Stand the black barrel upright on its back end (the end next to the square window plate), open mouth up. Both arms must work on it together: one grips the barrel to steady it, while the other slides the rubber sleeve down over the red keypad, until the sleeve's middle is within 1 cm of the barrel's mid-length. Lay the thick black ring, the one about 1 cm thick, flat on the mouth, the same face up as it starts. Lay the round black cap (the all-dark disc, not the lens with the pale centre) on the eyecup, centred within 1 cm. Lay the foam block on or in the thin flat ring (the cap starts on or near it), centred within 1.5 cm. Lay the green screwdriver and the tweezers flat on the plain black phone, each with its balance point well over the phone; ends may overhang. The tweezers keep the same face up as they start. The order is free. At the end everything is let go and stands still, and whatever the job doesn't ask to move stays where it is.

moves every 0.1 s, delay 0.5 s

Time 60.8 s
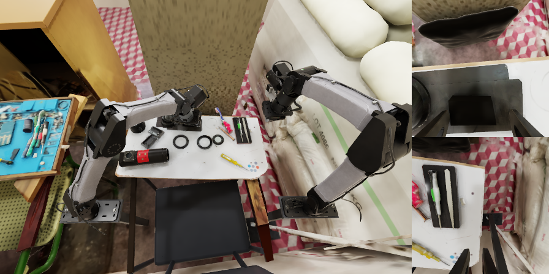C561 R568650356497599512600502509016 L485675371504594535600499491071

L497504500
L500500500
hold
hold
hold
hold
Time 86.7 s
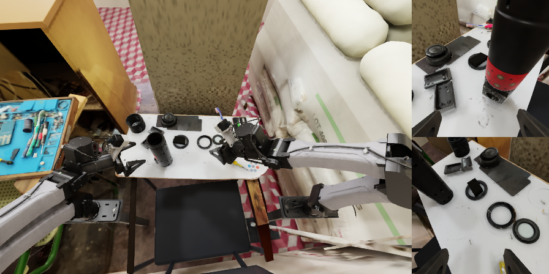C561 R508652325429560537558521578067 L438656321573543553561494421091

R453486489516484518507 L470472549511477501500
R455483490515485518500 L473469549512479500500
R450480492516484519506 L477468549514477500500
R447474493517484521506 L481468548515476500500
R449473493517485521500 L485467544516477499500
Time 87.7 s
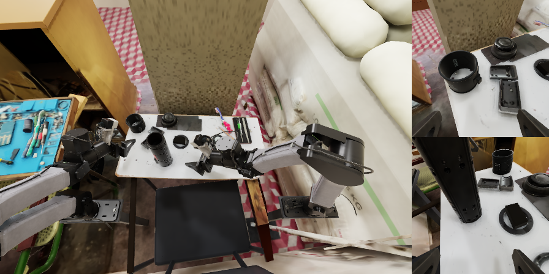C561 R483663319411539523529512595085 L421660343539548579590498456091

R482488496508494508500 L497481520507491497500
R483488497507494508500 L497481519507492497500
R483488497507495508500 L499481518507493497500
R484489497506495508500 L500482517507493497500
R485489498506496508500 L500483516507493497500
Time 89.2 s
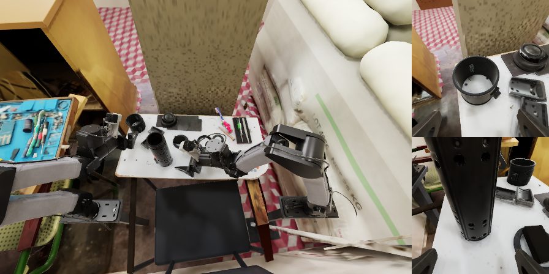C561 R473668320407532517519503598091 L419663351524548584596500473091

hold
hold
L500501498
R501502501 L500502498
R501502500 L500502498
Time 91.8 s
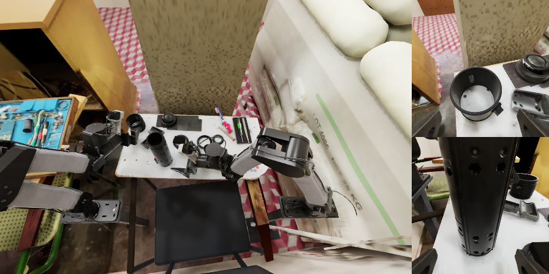C561 R468670318403518515515499599091 L421667357524546586597499474091

R490499502498500503500 L500504512
R490497503498500503500 L500502512
R489495503498500502500 L499501513
R490496504 L499501512500498500500
R492499505498501501500 L499501511
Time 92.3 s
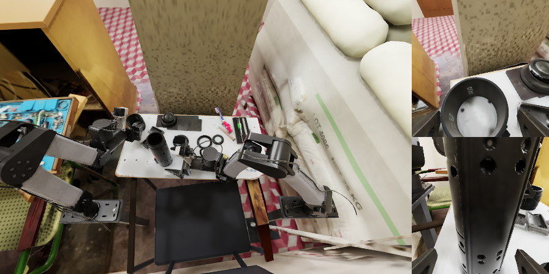C561 R462671318401508514514498599091 L423667363524543587597499474091

R495502506497501500500 L499501510
R497505507497502499500 L498502509
R498505506497502499500 L498503508
R498504506497502499500 L498503508
R499503506497501499500 L497503506
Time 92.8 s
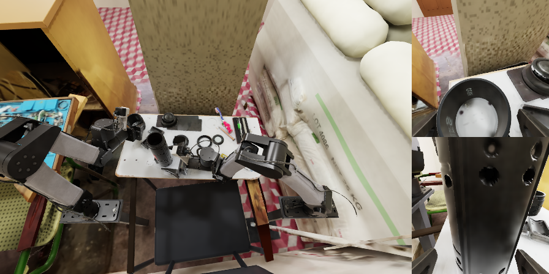C561 R459668319401504514514497599091 L423667364524542587597499474091

R499503506497502499500 L497503502
R499503506497502499500 L499503500
R499503506497501499500 L499503500
R499504506497501498500 L499503500
R500505504498501498500 L500502500
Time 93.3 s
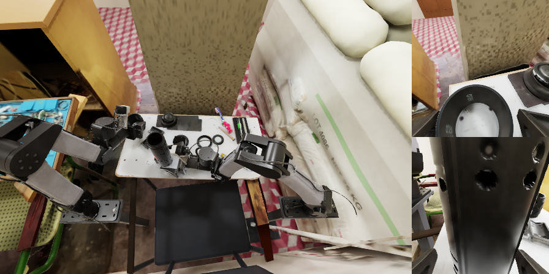C561 R459668319401504514514497599091 L423667366523542588597499475091

R501505502 L500502499
R501503502 L500503498
R501501502 L500503498
L500502499
L500502499
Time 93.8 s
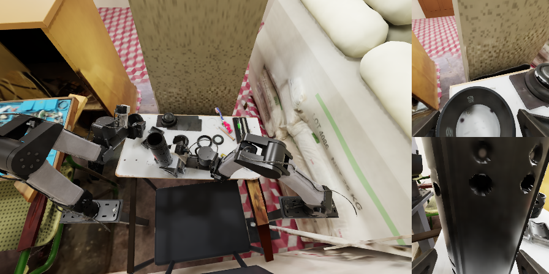C561 R458668319401504514514499599091 L423667366523542588597499475091

hold
hold
hold
R500499501500500500469 L500500500500500500480
R501500501500500500469 L500500500500500500480
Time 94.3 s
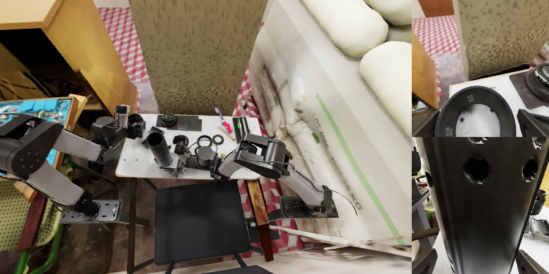C561 R458669319401506514514500599091 L423668366523543588597499475091

R500499501500500500484 L500500500500500500489
hold
hold
hold
R500499499500500500506
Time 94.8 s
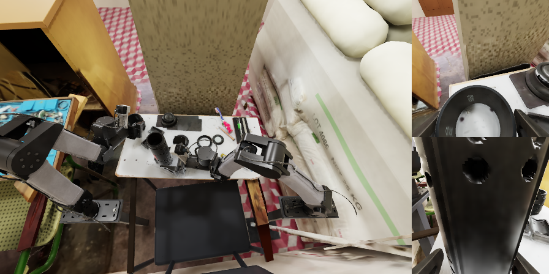C561 R458669320401506515515500599064 L423668366523543588597499476073

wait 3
L500499499
L500498499
L502483500500502499500
L504468500501503499500
L506453495502507497500
L508441491504512496500
L510441480504519495500
L512444471503525496500
L513448465502530497500
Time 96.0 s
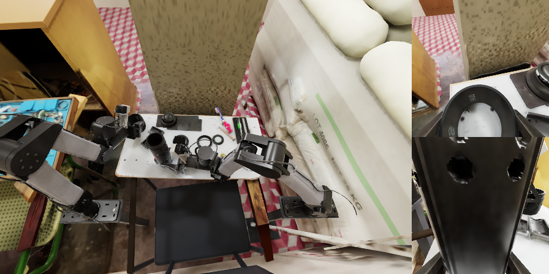C561 R458669320401506515515500599064 L423667366522545587597499476072

L515449462503532498500
L517450460503532499500
L519452457504532499500
L523453453503530500500
L526453449503528500500
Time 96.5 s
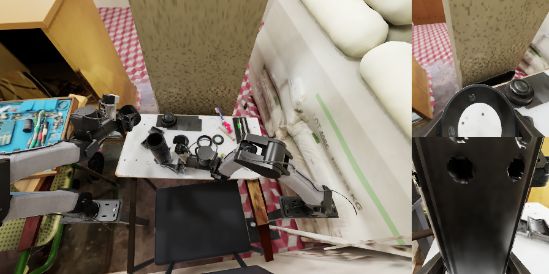C561 R458669320401506515515500599064 L423643360539537584591494460072

L534454443503528499500
L537457440503528499500
L540467446502528498500
L542474452502527498500
L530484466502520498500
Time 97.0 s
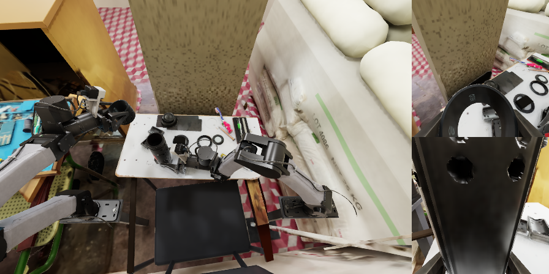C561 R458669320401506515515500599064 L428622346565533568573494432072

L531486470505520498500
L534483472508522497500
L529482476509520497500
L529482480510519496500
L527482484511517495500
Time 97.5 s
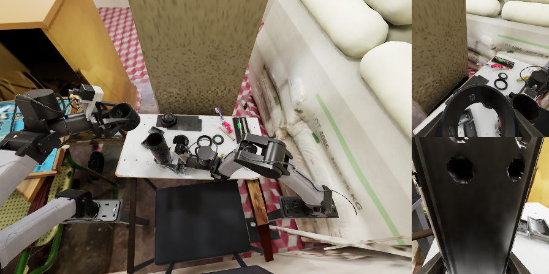C561 R458669320401506515515500599064 L440613332581531549553493416072

L530481484512518495500
L523480487512515495500
L516486491511511495500
L512489492510509496500
L510493492509509496500
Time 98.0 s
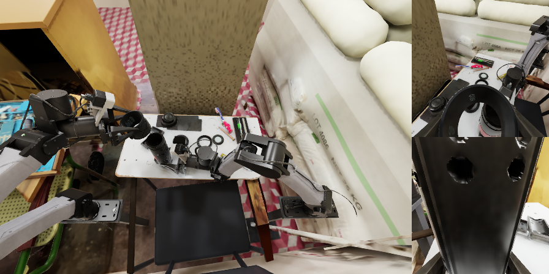C561 R458669320401506515515500599064 L450613325590530533536492407072

L509498492507508497500
L508501492506507497500
L508504490505507498500
L507505491504507498500
L507504492504507498500
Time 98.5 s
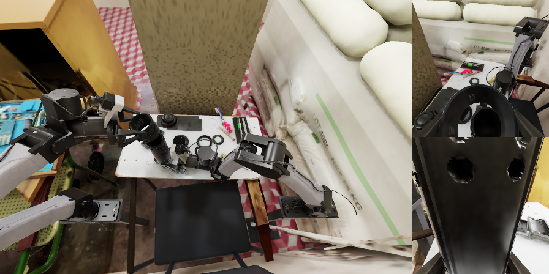C561 R458669320401506515515500599064 L456612323593527525527495404072

L505502493505506498500
L505499492505506497500
L504497492506506497500
L504497492506506497500
L504497492505506497500
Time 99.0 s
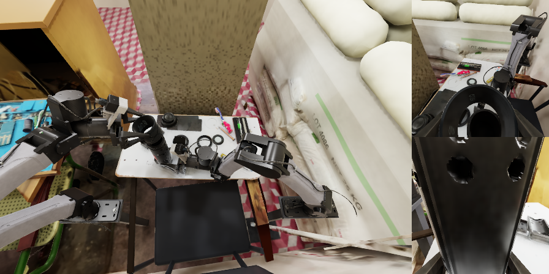C561 R458669320401506515515500599064 L458614322594527522524494403072

L503498492505505498500
L503497493504504498500
L502496495504503498500
L500496497503502499500
L499496498
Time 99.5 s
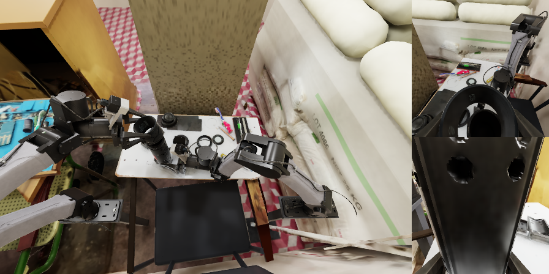C561 R458669320401506515515500599064 L458615322594527521523495403072

L499497499
L499498500
L499498500
hold
hold
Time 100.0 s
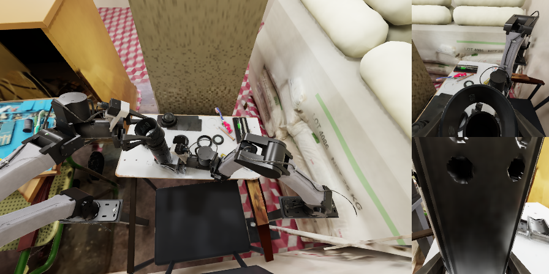C561 R458669320401506515515500599064 L459615320595525517518498402072

hold
hold
L498500500
L496500500
L497503499
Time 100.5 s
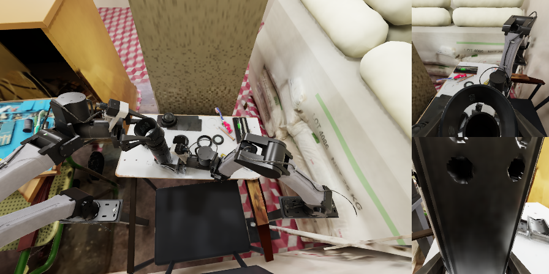C561 R458669320401506515515500599064 L459614320595524518518499402072

L498507499
L498510499
L498512499
L498512500
L499511500
L499510501
L499510501
L499509501
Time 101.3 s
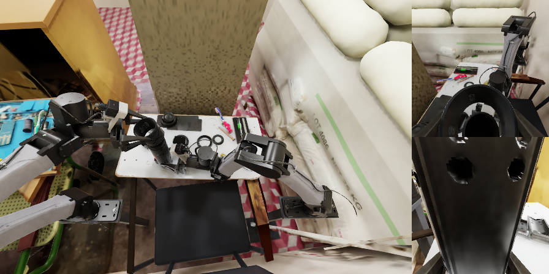C561 R458669320401506515515500599064 L459615319595524518518499402072

L500508502
L500508502
L500508502
L500510502
L501511502
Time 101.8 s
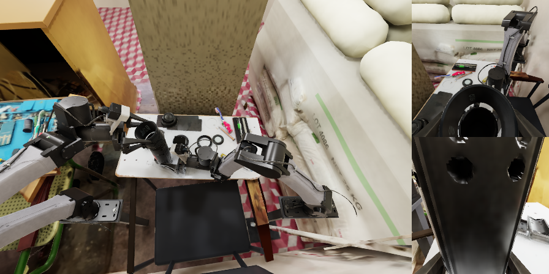C561 R458669320401506515515500599064 L458618319595525517518498402072

L502511502
L503512502
L502510503
L502509503
L502508503
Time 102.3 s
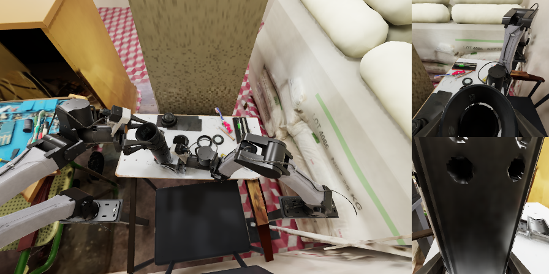C561 R458669320401506515515500599064 L458620319595525517518499402072

L501508503
L501509503
L501509503
L501508502
L501504502
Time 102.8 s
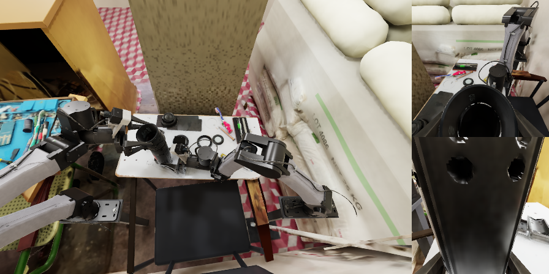C561 R458669320401506515515500599064 L458621319596523518518500402072

hold
hold
hold
L501504500
L502508500498499500500
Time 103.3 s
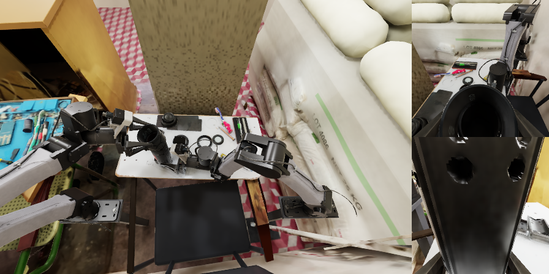C561 R458669320401506515515500599064 L459623319595524517518499402072

L503513500
L504515500497499501500
L504514501
L504515500
L502516499
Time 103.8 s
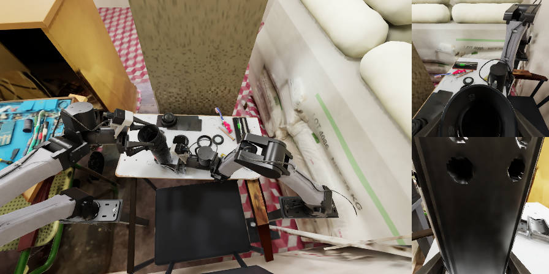C561 R458669320401506515515500599064 L459624319595524518518499402072

L501516499
L501515499
L501518499
L501519499
L500519499
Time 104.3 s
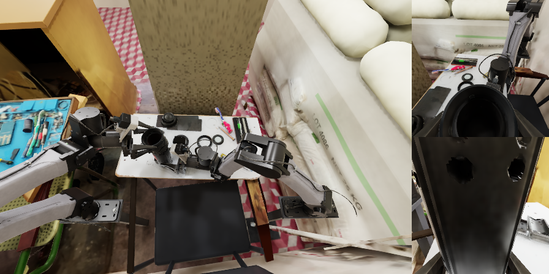C561 R458669320401506515515500599064 L460630320595526518520497402072

L501518499
L501518499
L501518499
L500517499
L500511499
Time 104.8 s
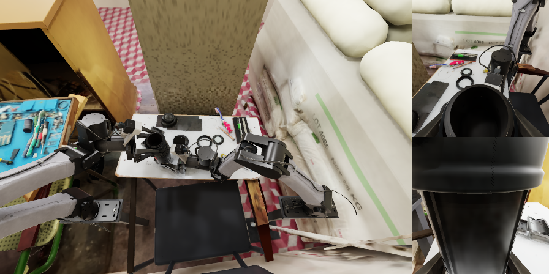C561 R458669320401506515515500599064 L460638320595526518520496402072

L501508499
L501507499
L501508499
L501506499
L501505500
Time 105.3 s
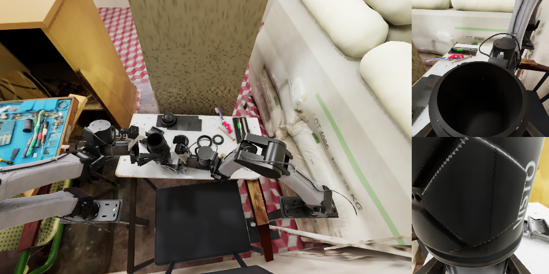C561 R458669320401506515515500599064 L460646320595527518520496402072

L501505500502501498500
L501507500
L501504499
L500503499
L499502499
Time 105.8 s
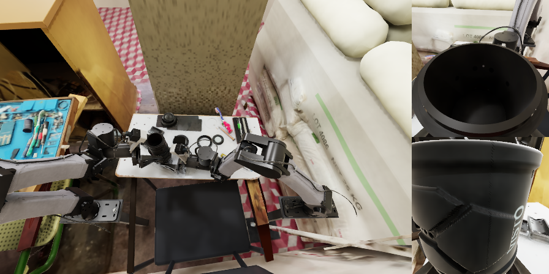C561 R458669320401506515515500599064 L461650320595527519520496402072

L499502499
L499502499
L499502499
L499502499
L499502500
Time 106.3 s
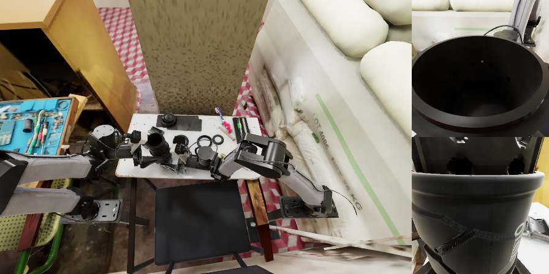C561 R458669320401506515515500599064 L461651320595524518519499402072

L499502500
L499502499
L499502499
L500502499
L500502498
L500502498
L499502499
L499502499
L500502498
L500502498
L500502498
L500502499
L500502499
L500502499
L500502499
L500502499
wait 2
R500500500500500500528 L499501499499500501519
R500500500500500500528 L499502499499501501519
R500500500500500500517 L500500500500500500511
L501496502
L501495503503499499500
L500495503503499499500
